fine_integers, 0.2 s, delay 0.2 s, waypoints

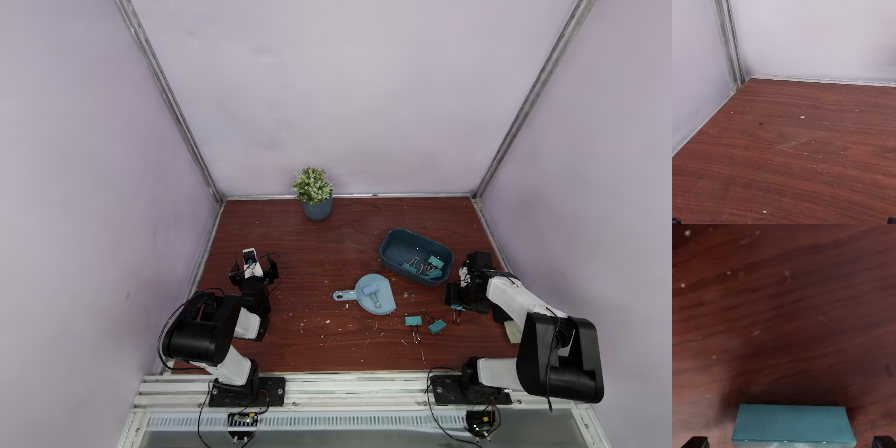R 240 -340 28, 20 -6 -98, -27 -96 0, 68. L 354 333 119, 94 32 -12, 31 -95 -9, 87. Camera -122 53 874, 64 1 -77, -1 -100 -1
24000,-33956,2757,30686,-4169,3238,6810,35361,33262,11893,-21455,-2569,-18755,8680

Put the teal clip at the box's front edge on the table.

26777,-31538,10402,30571,-4259,3423,6848,35359,33263,11900,-21452,-2572,-18758,8680
